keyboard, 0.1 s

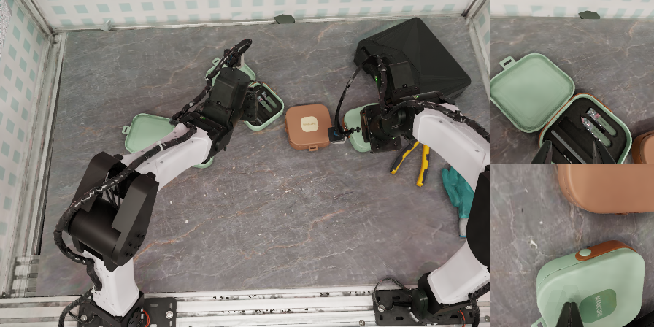R 266 829 399, -9 96 27, -13 -28 95, 0. L -21 784 490, 22 61 76, 98 -14 -17, 34. Camera 880, -2 93 37, 100 2 0

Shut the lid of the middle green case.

R> a11 r2 w7 k1 j3 L> a4 w6 k1 q3
